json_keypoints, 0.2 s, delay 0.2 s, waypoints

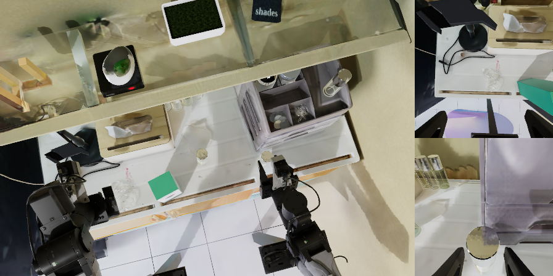R 269 -189 97, 93 5 -37, 5 -100 0, 46. L 271 268 260, 45 2 -89, 3 -100 0, 92. Camera 161 15 1096, 21 -5 -98, -24 -97 0
{"right": {"points": [157.7, -194.4, 140.5, 267.6, -155.4, 96.6, 270.9, -221.9, 96.4]}, "left": {"points": [217.6, 266.3, 367.2, 272.9, 212.3, 259.7, 269.5, 324.3, 260.1]}}

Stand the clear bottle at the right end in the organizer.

{"right": {"points": [168.7, -194.4, 132.2, 279.2, -153.9, 90.9, 283.2, -221.6, 91.0]}, "left": {"points": [217.6, 266.3, 367.3, 272.9, 212.3, 259.8, 269.5, 324.2, 260.1]}}
